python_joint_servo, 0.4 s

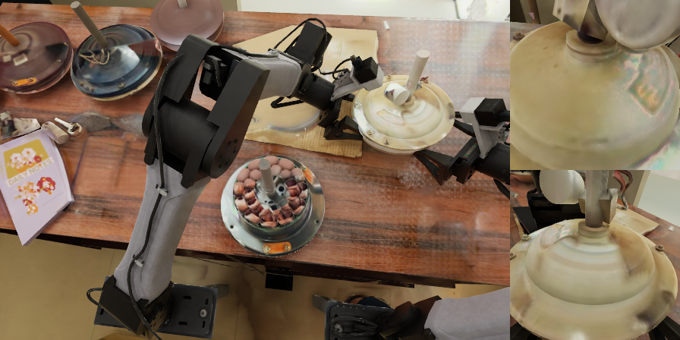R joints -39 112 58 -30 -66 -88, 352 -279 68, 61 69 -40, 77 -64 7, 92. L joints -26 142 98 -13 67 47, 398 -165 37, -22 -91 -35, -97 19 14, 92. Camera 66 4 575, 34 8 -94, 10 -99 -5
right.servo_j([-0.674, 1.948, 1.005, -0.525, -1.143, -1.544])
right.gripper.move(0.092)
left.servo_j([-0.457, 2.483, 1.706, -0.223, 1.165, 0.825])
left.gripper.move(0.092)

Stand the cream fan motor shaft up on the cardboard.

right.servo_j([-0.666, 1.958, 1.016, -0.495, -1.306, -1.528])
left.servo_j([-0.451, 2.461, 1.770, -0.233, 1.234, 0.875])
